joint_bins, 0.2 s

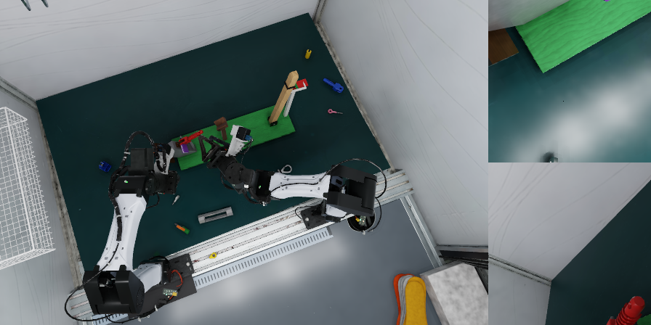R joints 58 92 46 38 40 64, 323 16 216, 95 31 -10, 8 -52 -85, 52. L joints -20 83 60 -52 15 6, 269 163 110, 16 -34 -93, -48 -85 22, 30. Camera 9 12 1093, 23 -8 -97, -34 -94 0

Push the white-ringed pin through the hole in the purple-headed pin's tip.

128 128 128 127 128 128 144 121 137 134 117 113 144 83
